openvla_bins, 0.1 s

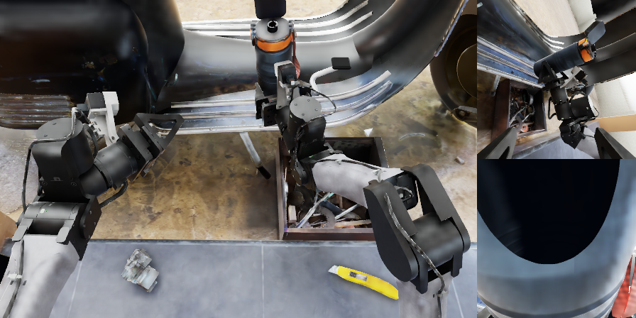R 82 -169 829, -24 -79 57, 97 -23 8, 76. L -121 -47 630, 64 -50 59, 46 -37 -81, 80. Camera 807, -2 -53 -85

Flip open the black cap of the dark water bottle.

128 130 134 128 130 129 94 128 128 128 128 129 128 222
